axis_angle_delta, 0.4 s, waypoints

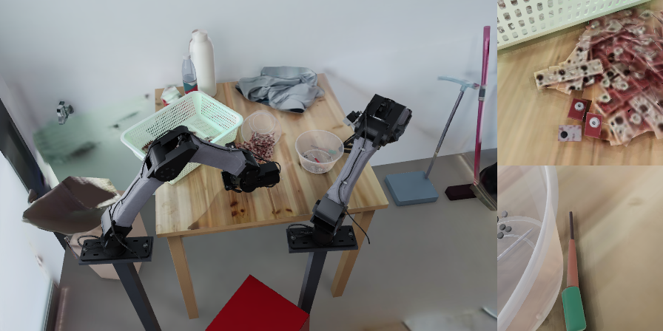R 363 -456 40, 31 74 -60, 79 -55 -26, 31. L 258 -43 44, 76 26 -59, 33 -94 0, 32. Camera -654 -44 1064, 68 -4 -73, -6 -100 0

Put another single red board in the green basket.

right gripper: 3.1
left position: 2.4 1.4 -2.6; rotation: 0.38 0.24 -0.89 1.5
